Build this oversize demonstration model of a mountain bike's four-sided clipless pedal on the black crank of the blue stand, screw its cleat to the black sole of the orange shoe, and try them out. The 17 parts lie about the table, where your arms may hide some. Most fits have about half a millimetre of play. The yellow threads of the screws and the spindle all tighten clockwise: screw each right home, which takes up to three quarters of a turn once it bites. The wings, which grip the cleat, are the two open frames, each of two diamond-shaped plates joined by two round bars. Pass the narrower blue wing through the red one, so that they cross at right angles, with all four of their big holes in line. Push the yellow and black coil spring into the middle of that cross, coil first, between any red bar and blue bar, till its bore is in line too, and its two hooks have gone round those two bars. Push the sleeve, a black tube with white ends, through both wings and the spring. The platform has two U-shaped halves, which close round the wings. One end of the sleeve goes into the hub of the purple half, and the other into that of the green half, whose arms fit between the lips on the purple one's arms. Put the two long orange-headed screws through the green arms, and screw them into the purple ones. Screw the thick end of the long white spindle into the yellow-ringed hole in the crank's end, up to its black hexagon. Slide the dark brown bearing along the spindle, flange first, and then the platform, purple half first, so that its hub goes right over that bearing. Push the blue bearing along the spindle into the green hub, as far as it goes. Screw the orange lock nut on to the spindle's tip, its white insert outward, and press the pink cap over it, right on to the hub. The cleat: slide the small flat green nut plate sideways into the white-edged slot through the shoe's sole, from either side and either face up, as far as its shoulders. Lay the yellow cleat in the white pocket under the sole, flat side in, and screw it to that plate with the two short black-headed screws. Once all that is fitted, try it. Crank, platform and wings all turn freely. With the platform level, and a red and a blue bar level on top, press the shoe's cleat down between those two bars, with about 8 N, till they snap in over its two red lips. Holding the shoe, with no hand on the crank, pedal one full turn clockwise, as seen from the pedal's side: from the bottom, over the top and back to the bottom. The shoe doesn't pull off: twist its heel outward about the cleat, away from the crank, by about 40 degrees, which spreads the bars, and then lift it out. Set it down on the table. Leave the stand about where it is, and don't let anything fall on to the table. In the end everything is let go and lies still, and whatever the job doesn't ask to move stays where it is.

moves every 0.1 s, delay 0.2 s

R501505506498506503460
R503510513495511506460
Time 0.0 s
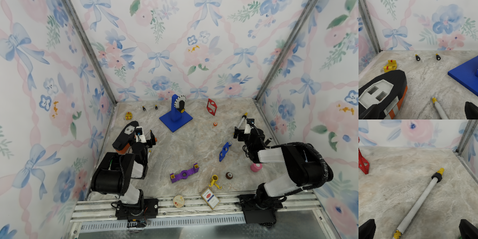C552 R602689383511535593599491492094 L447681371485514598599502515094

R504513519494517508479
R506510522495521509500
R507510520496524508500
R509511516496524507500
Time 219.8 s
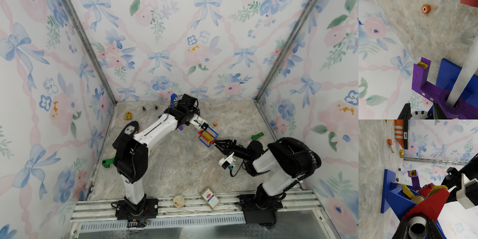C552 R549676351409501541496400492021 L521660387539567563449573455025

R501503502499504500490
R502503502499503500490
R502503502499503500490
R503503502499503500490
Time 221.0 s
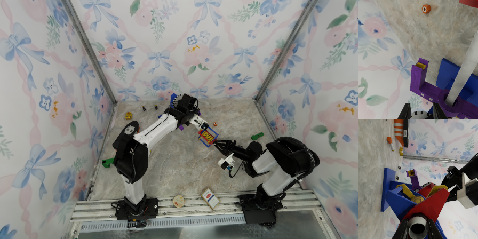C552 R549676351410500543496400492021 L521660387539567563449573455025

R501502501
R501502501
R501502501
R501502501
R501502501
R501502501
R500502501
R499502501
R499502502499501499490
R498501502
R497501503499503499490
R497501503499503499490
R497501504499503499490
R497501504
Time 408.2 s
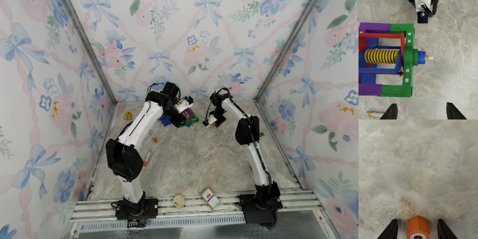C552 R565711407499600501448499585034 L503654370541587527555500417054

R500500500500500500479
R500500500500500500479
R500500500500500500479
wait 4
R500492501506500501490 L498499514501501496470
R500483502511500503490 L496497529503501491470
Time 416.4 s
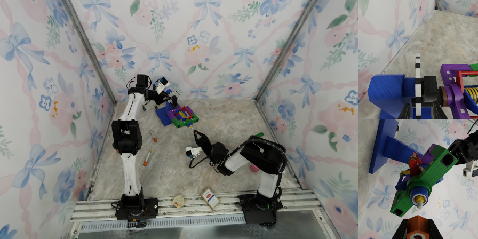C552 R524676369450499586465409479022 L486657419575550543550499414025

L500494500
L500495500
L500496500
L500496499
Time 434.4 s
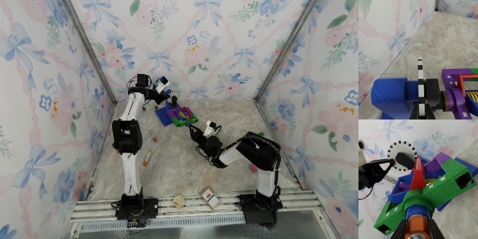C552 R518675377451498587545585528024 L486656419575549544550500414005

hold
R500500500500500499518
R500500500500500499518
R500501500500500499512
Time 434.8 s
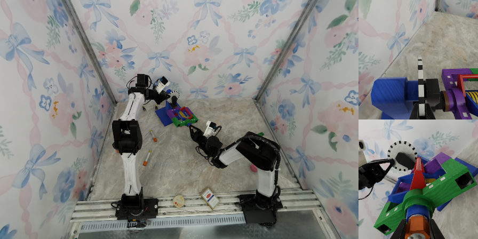C552 R518675377451497587545585528027 L486656419575549544550500414005

R500503500
R500504500
R500505500
R503505494
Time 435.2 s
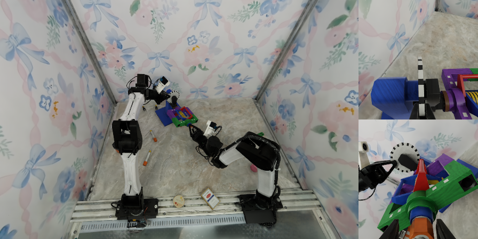C552 R518674377451496587544585529041 L486656419575549544550500414005

R505505487
R508507478498500496500
R508504471498500495500
R501500468499500490500
R495503469499500484500
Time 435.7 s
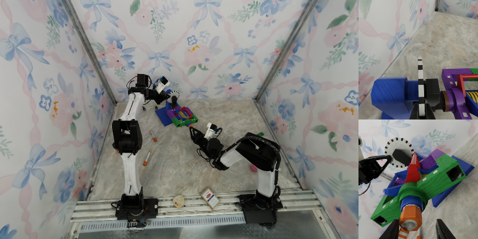C552 R519678373450500587547584527041 L486656419575549544550500414005

R490509473498500478500
R490515476497500474500
R491519479497501471500
R490518482498501470500
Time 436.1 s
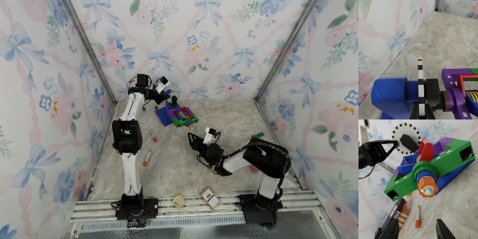C552 R516677363447506585557577530041 L486656419575549544550500414005

R482515488500500471500
R476512493501499472500
R470512500501499474500
R466518505500499474500
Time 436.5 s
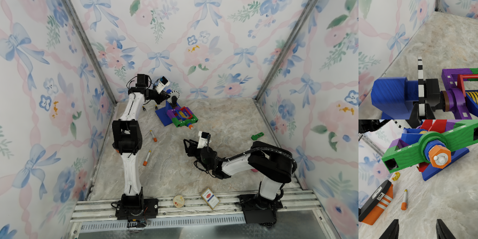C552 R510681357448519583574559532041 L486656419575549544550500414005

R467525507499499475500
R468528507499499476500
R467527507499499477500
R465525507499498478500
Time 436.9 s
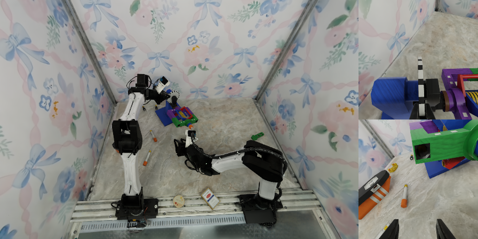C552 R497683358450526583583543536041 L486656419575549544550500414005

R464525506500498478500
R467526504500498479500
R471527503500498479500
R482524501499499483500
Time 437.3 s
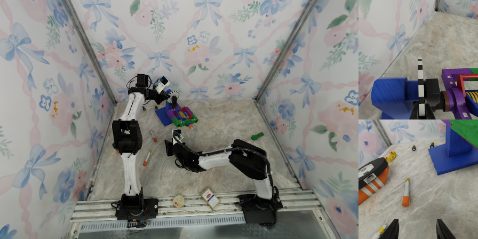C552 R484688361452533581588527540041 L486656419575549544550500414005

R486521500499499484500
R489518499500500486500
R488517499500500488500
R491516498500500489500
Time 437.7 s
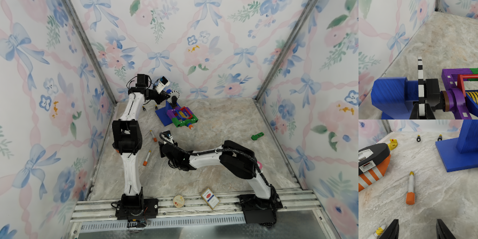C552 R475693362455539580589514543041 L486656419575549544550500414005

R494516498500500490500
R495513499500500491500
R495512499500500493500
R495511499500501493500
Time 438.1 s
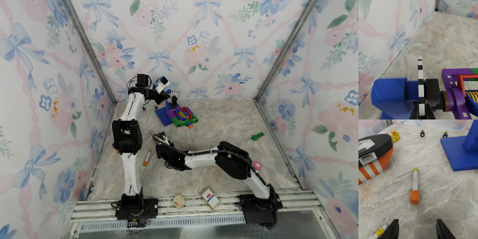C552 R471696362456542580589507545041 L486656419575549544550500414005

R494511499500501493500
R496510498500501494500
R499508498500501495500
R502507498500501496500
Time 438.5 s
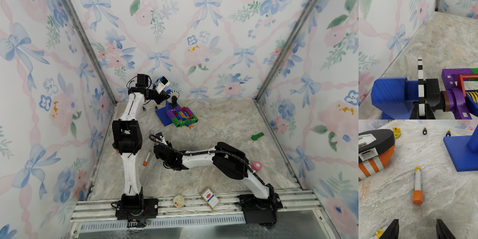C552 R469697362457543580589503546041 L486656419575549544550500414005

R502506499500502497500
R502506499
R501506499
R501505499
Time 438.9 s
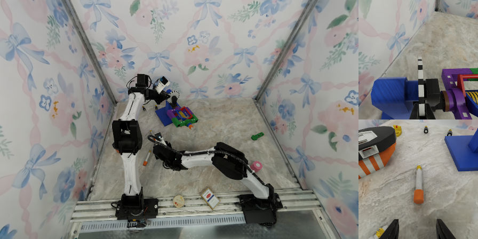C552 R469698362458544579589501546041 L486656419575549544550500414005

R501504499
hold
hold
hold
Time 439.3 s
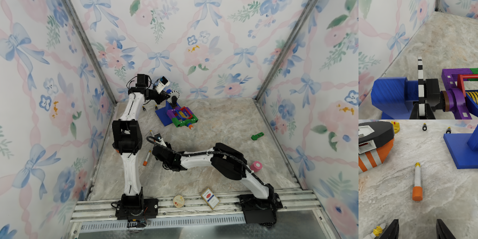C552 R469699361460545580589498546041 L486656419575549544550500414005

hold
hold
R495507512
R491514522
R492514521
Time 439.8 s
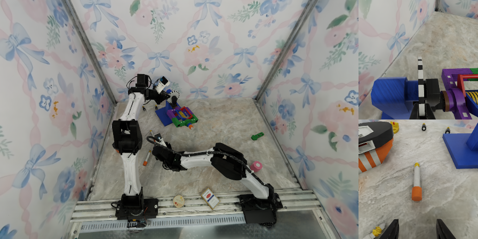C552 R469699362460544580589499545041 L486656419575549544550500414005

R495516523
R495513523
R491510522
R494508514499497500500
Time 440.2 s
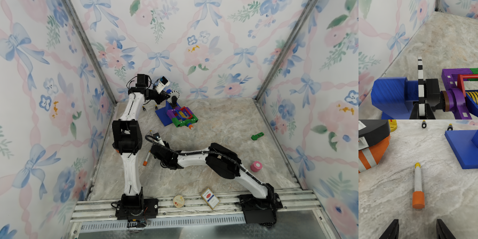C552 R466704367461544581590499544041 L486656419575549544550500414005

R496509511498497499500
R496508510499497498500
R495507511499497499500
R498508510499497498500
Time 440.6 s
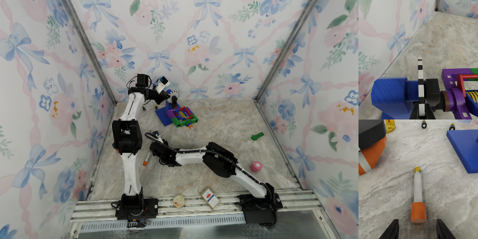C552 R463706371461544581590501544041 L486656419575549544550500414005

R499509509499498498500
R498508509499498498500
R497508509
R498507509499497498500
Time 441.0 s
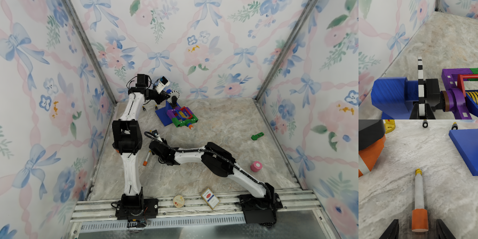C552 R462708373460544581590501544041 L486656419575549544550500414005

R500506508499497498500
R501505506
R501503504
R501502503
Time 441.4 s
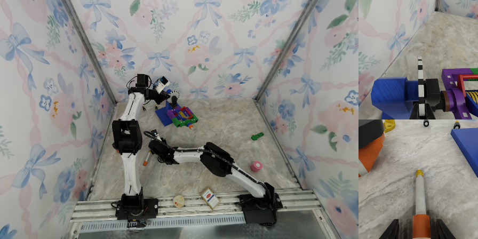C552 R461709375460544580590501544041 L486656419575549544550500414005

R501503503
R501502503
R501502502
hold
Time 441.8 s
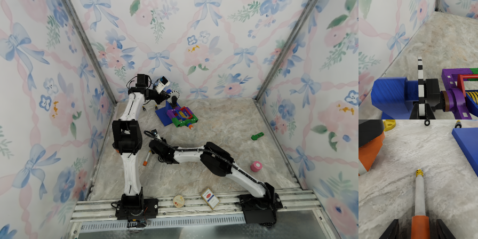C552 R461710376459545580589500545041 L486656419575549544550500414005

hold
hold
hold
R500501499500501500460
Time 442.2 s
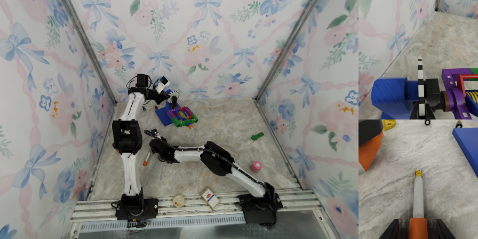C552 R461710376459545579589500546041 L486656419575549544550500414005

R500501499500501500460
R500501500500501500480
R500501500500501500483
R501501500500501500483
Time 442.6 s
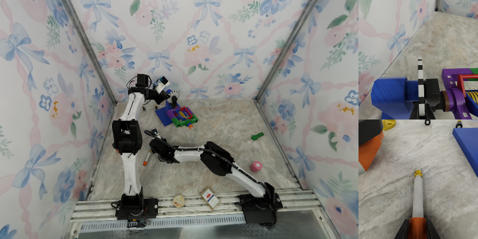C552 R461710376459545579589500546018 L486656419575549544550500414005

R501501500500501500483
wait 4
R503478498501500499490
R505456495502500498490
R515437492505499494490
R525419490508499492490
R518425492508498496490
R520422491510498496490
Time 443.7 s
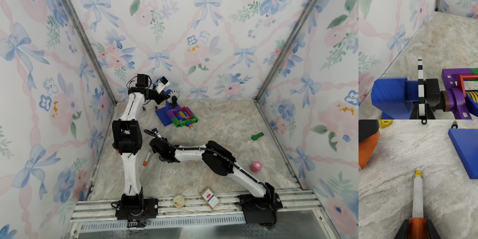C552 R465706375462548580589494545019 L486656419575549544550500414005

R527429488511497492490
R540434482511497487490
R543428481512497487490
R546424479513497488490
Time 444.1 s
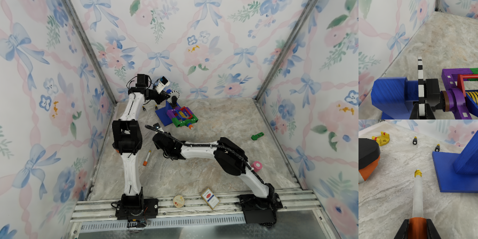C552 R473689374465544583588484546019 L486656419575549544550500414005

R548426478513497488490
R547439479512497488490
R543450480510498489490
R541460481509498489490
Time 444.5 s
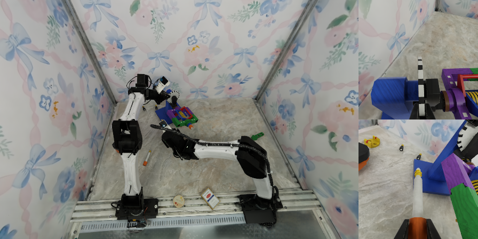C552 R487672369469540586583468545019 L486656419575549544550500414005

R540465481509498489490
R542466480509498489490
R543465480509498490490
R543467480508498491490
